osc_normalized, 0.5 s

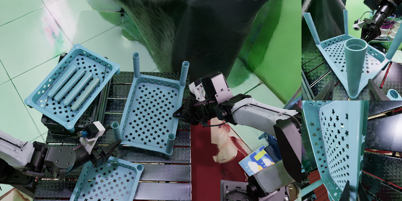R 224 -139 66, 8 71 -70, -8 -70 -71, 11. L 109 54 122, 69 -69 -22, -71 -71 0, 55. Camera -220 -93 988, 47 5 -88, 11 -99 0

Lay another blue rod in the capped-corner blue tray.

[0.000, 0.000, 0.000, 0.000, 0.000, 0.000, 1.00, 0.023, -0.026, -0.012, -0.005, -0.030, -0.013, -0.17]
